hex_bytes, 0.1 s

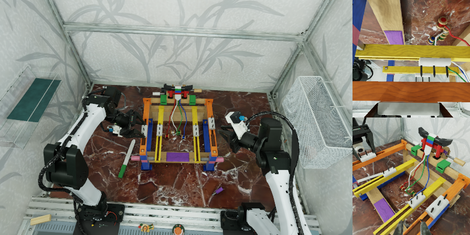R 177 672 409, -68 37 63, 68 0 74, 17. L -140 762 465, 71 70 -1, 0 2 100, 57. Camera 967, 0 82 57, 100 0 0

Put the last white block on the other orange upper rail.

800800800800800800D1B80082280180080080067B
